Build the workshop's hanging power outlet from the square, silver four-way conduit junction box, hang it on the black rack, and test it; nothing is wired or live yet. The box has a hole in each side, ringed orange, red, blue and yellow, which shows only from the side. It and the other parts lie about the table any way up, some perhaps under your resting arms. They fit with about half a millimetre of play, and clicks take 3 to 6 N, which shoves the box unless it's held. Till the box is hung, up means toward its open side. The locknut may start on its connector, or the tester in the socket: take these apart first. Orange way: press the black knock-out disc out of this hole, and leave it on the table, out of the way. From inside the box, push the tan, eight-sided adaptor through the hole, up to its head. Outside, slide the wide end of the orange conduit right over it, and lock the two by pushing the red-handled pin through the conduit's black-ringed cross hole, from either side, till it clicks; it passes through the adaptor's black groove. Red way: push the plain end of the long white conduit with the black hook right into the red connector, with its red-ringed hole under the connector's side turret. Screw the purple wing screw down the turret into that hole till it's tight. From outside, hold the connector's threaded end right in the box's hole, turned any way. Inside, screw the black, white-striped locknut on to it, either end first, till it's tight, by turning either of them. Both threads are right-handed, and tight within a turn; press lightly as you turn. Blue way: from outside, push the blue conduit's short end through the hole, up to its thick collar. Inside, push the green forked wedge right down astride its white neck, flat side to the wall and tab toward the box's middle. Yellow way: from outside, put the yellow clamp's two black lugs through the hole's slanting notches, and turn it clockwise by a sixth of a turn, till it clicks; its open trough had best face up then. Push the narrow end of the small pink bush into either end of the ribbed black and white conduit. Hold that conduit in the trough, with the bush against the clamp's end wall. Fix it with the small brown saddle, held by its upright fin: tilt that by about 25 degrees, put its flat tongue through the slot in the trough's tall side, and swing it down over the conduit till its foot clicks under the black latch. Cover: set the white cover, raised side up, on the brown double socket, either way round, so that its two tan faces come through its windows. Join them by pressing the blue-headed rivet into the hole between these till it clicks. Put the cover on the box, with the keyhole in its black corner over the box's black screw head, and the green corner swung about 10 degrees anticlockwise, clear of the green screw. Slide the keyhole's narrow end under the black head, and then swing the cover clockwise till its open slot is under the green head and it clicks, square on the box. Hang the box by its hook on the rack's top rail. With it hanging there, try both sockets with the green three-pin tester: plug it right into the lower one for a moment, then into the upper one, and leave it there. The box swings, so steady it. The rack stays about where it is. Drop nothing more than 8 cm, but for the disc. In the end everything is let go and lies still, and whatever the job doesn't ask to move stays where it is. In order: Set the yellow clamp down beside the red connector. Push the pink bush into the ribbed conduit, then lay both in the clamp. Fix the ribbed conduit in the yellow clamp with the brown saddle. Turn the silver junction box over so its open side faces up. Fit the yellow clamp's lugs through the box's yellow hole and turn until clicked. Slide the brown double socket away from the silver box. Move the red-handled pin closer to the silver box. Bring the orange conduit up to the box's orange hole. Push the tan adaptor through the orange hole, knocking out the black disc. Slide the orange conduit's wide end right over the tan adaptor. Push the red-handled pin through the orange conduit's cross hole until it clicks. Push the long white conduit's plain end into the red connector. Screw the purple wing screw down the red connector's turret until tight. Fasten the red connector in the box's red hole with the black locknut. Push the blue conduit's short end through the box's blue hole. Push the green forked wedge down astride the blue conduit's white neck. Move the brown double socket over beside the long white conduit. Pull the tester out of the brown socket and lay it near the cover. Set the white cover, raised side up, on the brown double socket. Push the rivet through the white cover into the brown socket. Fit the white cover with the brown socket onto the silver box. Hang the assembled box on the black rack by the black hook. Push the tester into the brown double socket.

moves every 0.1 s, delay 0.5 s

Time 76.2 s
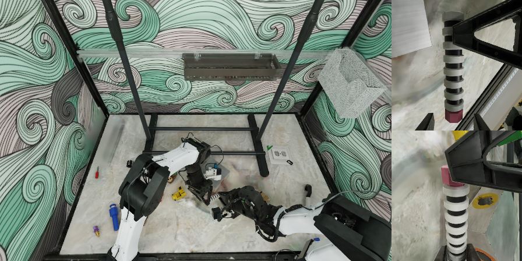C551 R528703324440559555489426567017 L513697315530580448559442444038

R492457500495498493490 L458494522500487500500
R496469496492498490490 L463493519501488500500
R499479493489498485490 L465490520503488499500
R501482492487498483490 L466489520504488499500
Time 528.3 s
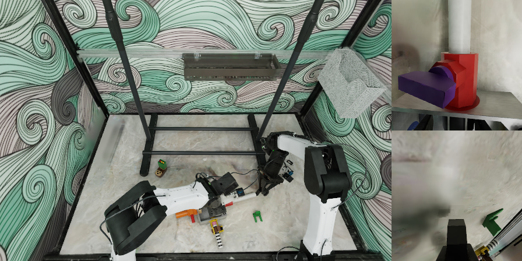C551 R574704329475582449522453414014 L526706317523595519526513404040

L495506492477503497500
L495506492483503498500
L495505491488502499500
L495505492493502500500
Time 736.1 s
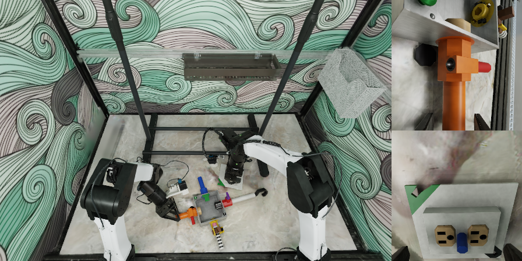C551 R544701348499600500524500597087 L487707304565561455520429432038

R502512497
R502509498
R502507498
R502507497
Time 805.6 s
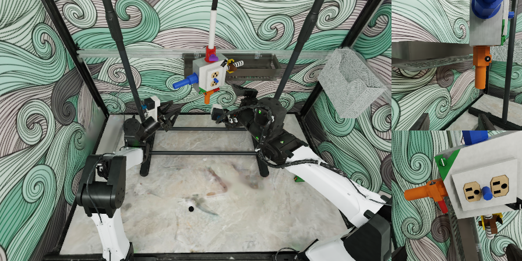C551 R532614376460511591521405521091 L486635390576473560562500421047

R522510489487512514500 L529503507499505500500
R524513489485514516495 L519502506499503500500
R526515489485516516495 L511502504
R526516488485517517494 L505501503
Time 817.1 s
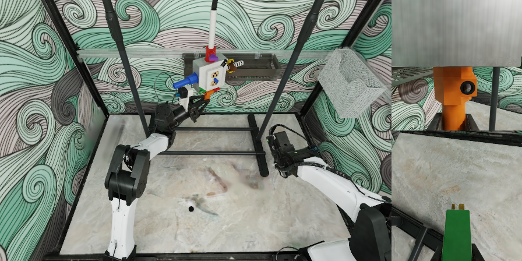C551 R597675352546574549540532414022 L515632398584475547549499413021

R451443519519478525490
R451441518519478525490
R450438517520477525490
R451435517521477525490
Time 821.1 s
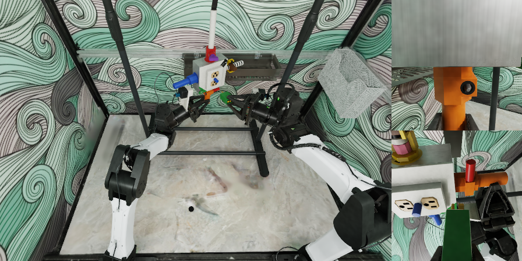C551 R530616377417506555501600491022 L515632398584475547549499413021

R501494498
R502495499
R502497499
R502497499
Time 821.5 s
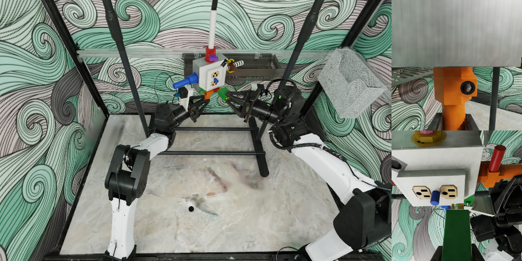C551 R528610375414500551499600498022 L515632398584475547549499413021

R502497499
R502498499
R501498499
hold
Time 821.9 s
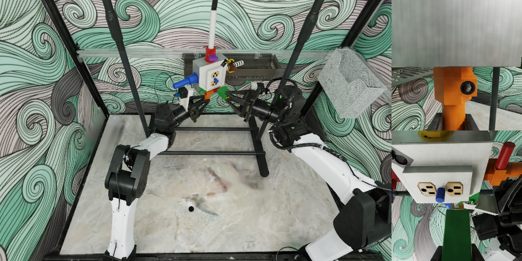C551 R528609374413498550498600500022 L515632398584475547549499413021

hold
hold
R500502501
hold
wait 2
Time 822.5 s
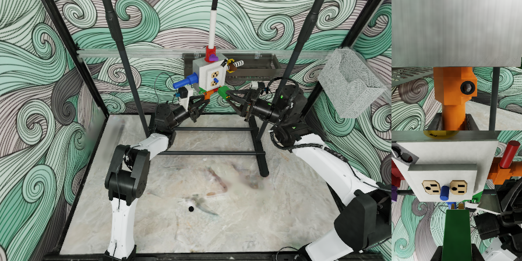C551 R528608373413498550498600501022 L515632398584475547549499413021

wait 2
R498502504
R496502507
R496502508
R494507511
R493513514497500500490
R492518516496500499490
R492519515496500499490
R493516512496500499490
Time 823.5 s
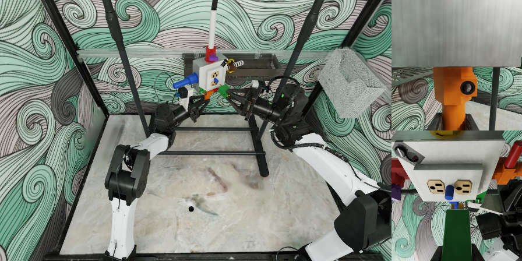C551 R528605373413497550497600502022 L515632398584475547549499413021

R493514511497500499490
R494514511497500499490
R494516510497500499490
R495517510496500499490
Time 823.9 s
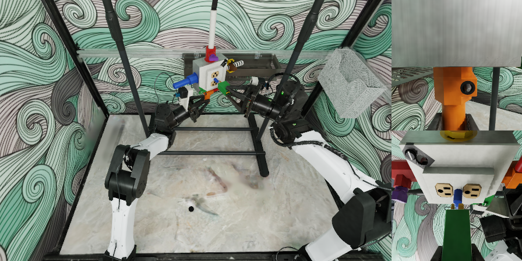C551 R527604375413496549497600503022 L515632398584475547549499413021

R495517509496500499490
R495517509496500499490
R495517509496500499490
R496516508497500499490
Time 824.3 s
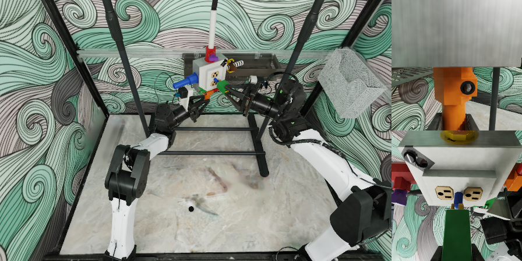C551 R526604376413495549497600503022 L515632398584475547549499413021

R496513506497500499490
R497513504497500499490 L501500498
R498512504496501499490 L502500497
R499512503496501499490 L503500496
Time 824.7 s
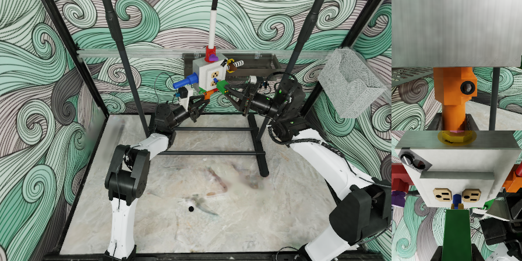C551 R526604376413496549497600503022 L515632398584475547549499413021

R499512503496501499490 L503501496
R499512503496501499490 L503501496
R499511503496501499490 L503500496
R500511503496501499490 L503501496
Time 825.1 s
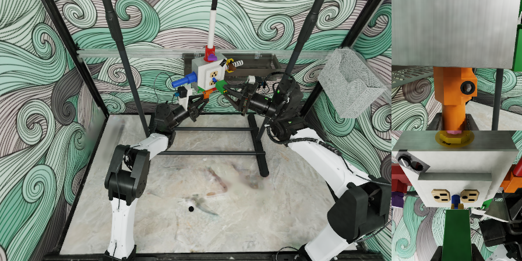C551 R525605377413495549497600504022 L514632399583474549551499414021

R500511503496500499490 L503501496
R500511502496500499490 L503501496
R500511502496500499490 L503500496
R500511503496500499490 L503500497
R500511503497500499490 L503501497
R500511502497500499490 L502500497
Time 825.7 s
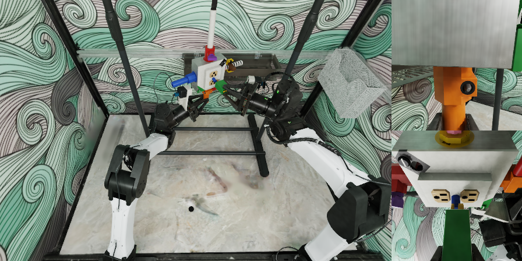C551 R525605377413495549497600504022 L514632399583474550551499414021

R500511503496500499490 L502500497
R500511502496500499490 L502500497
R500511502496500499490 L502500497
R501511501497500499490 L502500497
R503511500497501499490 L502501497
R505511499496501499490 L502500497
R506511498496501499490 L502500497
R507511496495501499490 L502500498
R507510495495501498490
R507495494 L496500506500497499490
R507483494505501501490 L493500508499495499490
R507480494506501502490 L493500508499496499490
R507479494507501502490 L493500507499496499490
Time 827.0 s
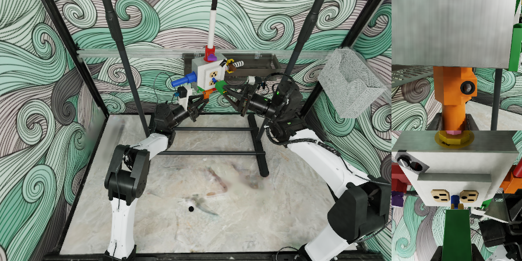C551 R525607377413496549497600502022 L515632398585475547548499412021

R507476493508500502490 L493500508499496499490
R506474493509500502490 L493500508499496499490
R505474492509499502490 L494500507499496499490
R504474492508499502490 L494500507499496499490
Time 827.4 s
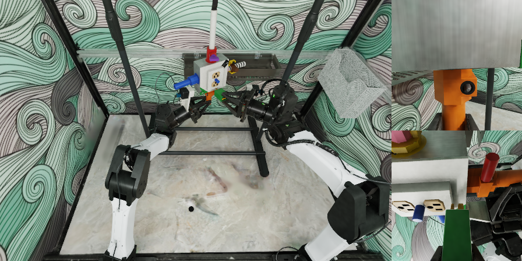C551 R525614378413503550499600494022 L517632396586475544546500411021

R503477492508499502490 L495500506499497499490
R502483495506499501490 L496500505499497499490
R500491498503499501490 L497500503
L498501502
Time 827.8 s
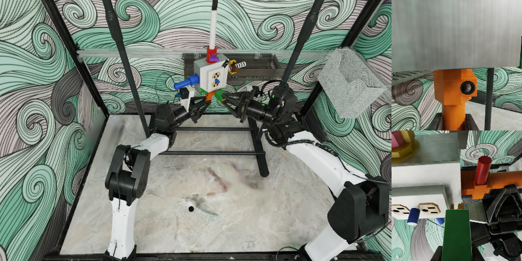C551 R526614378414503550500600493022 L517632396586475544546501411021

hold
hold
R499502501
R499503502
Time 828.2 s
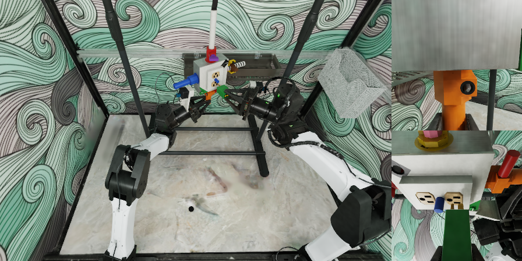C551 R527609376414498551498600499022 L516632397585475546547500412021

R499504502
R500504502
R500504502
R500504502
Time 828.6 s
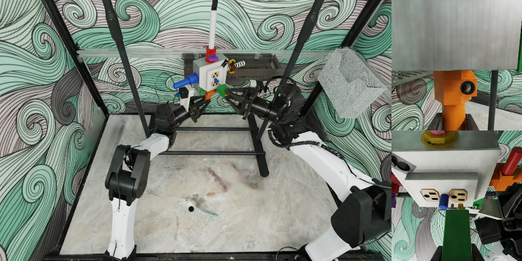C551 R527608376413497550497600501022 L516632398585474547548500412021

R499504502
R499504502
R499503502
R499503502
R499503501
R500503501
R500502500
R500502500
R497503500
R495505500
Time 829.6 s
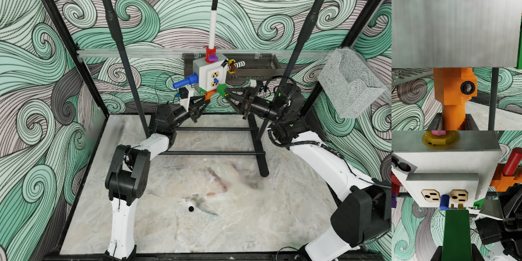C551 R527608376413497550497600501022 L516632398584474547549500413021

R495505501
R496504501500501499490
R495503501
R495502501
R495501502
R495500502500501499490
R495499502
R495499501500502498490
